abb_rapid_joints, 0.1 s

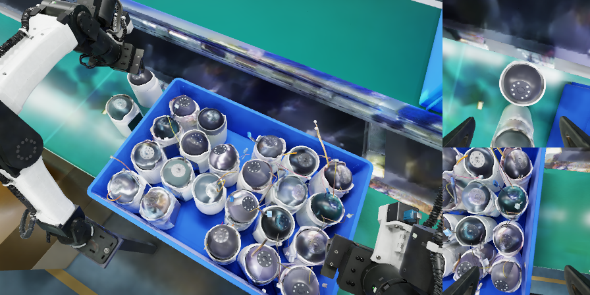R joints 11 66 78 -76 1 4, 243 -264 261, 43 7 -90, 13 -99 -2, 91. L joints 13 109 105 -62 -3 -1, 438 423 196, 38 14 -92, 27 -96 -4, 92. Camera 117 -60 735, 37 20 -90, 48 -88 0
T_ROB_R: MoveAbsJ [11.5,66.3,78.1,-75.8,1.0,4.2], vmax, fine, tool0;
T_ROB_R: g_MoveTo 91.5;
T_ROB_L: MoveAbsJ [13.3,109.3,104.8,-62.1,-3.0,-1.4], vmax, fine, tool0;
T_ROB_L: g_MoveTo 92.3;

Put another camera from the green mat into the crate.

T_ROB_R: MoveAbsJ [2.4,62.8,77.1,-77.8,1.7,3.4], vmax, fine, tool0;
T_ROB_R: g_MoveTo 91.1;
T_ROB_L: MoveAbsJ [14.6,113.0,105.7,-56.5,2.7,4.9], vmax, fine, tool0;
T_ROB_L: g_MoveTo 92.2;
